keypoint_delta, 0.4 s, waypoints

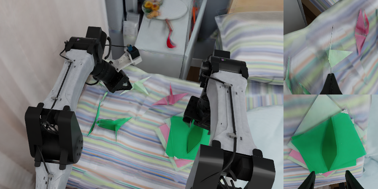R 164 621 303, 0 100 0, 91 0 -42, 53. L -45 663 473, 59 81 9, 47 -25 -84, 2. Camera 701, 0 83 55, 100 0 0

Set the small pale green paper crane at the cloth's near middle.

R500500500496500502504500498 L500496500498501506502499499
